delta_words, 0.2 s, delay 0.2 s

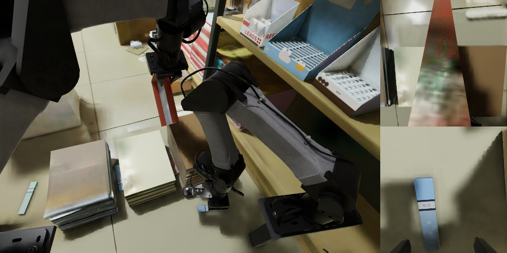R 138 699 248, -2 100 4, -5 -4 100, 64. L -48 352 475, -11 96 27, 94 1 35, 23. Camera 761, 6 76 65, 100 -8 0

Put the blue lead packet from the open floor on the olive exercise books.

R right 7 down 5 near 10 tipnear 2 ccw 1 tipright 1 close 1 L right 1 up 7 away 2 tipaway 1 close 23
